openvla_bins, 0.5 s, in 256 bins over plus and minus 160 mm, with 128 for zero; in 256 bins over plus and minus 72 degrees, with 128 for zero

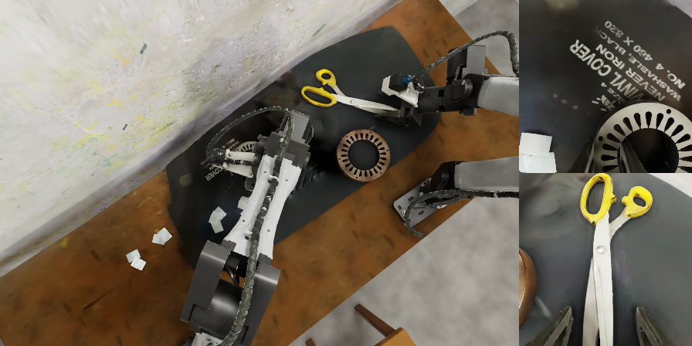R 305 -170 787, -71 -6 70, 23 -96 16, 60. L -28 -3 750, -41 6 91, 21 -97 16, 24. Camera 764, 0 -18 -98

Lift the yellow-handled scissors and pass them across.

128 129 129 127 128 128 47 128 126 110 129 129 127 108
